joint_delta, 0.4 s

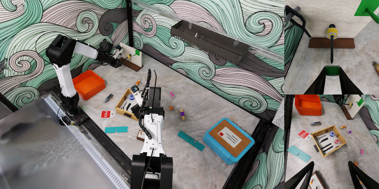R joints 40 74 50 -22 -20 -35, 241 -33 176, 30 67 -68, 95 -21 21, 85. L joints 14 102 56 -1 5 5, 442 392 83, 68 7 -73, 11 -99 1, 34. Camera -96 -360 821, 46 44 -77, 69 -72 0

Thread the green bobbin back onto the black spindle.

R572580597403479436494 L502500503500501501495
